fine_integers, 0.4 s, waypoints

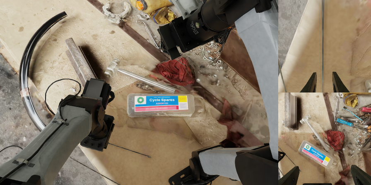R 266 -260 302, 46 -2 -89, -1 -100 2, 92. L 235 2 27, 0 -4 -100, 69 -72 3, 29. Camera 22 -8 681, 40 -23 -89, -50 -87 0
26572,-26038,30181,30334,-140,7398,9220,23484,200,2740,28745,11598,-193,2862

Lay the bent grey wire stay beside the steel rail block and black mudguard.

26574,-26039,30183,30333,-140,7401,9220,23268,132,-647,28765,11592,-222,2794
